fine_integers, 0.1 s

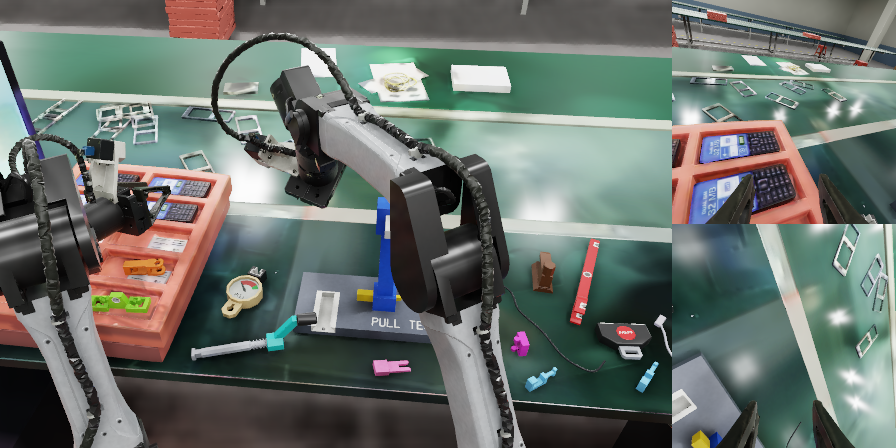R 480 58 174, 56 6 -83, 79 -32 51, 40. L 465 328 161, 90 -40 -15, -37 -91 20, 48. Camera -262 -45 730, 76 8 -64, 10 -99 0
47991,5777,17427,22217,16223,7403,3984,46482,32758,16071,21165,-2278,17362,4794

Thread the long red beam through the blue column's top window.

51365,4188,21539,23292,13405,10588,4048,46493,32735,16078,21162,-2289,17374,4858
